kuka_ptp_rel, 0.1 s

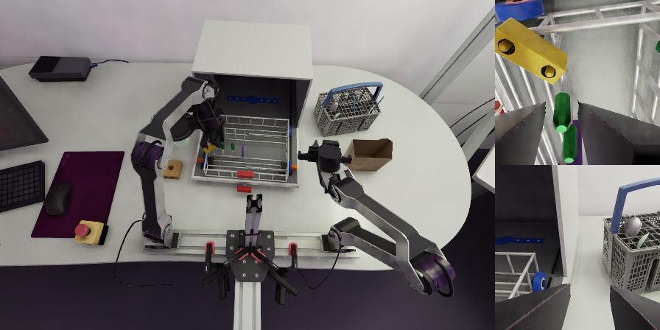R joints 29 52 22 5 29 13, 300 -232 192, 92 -7 -38, -7 -100 0, 29. L joints -19 115 98 -78 22 -95, 324 113 145, -18 -33 -93, 96 -27 -9, 27. Camera -188 14 920, 48 0 -88, 2 -100 1

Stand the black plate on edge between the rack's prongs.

R: GRIP(30.3)
L: PTP_REL {A1 0.17, A2 0.11, A3 2.40, A4 -2.75, A5 -0.04, A6 0.18}
L: GRIP(27.6)
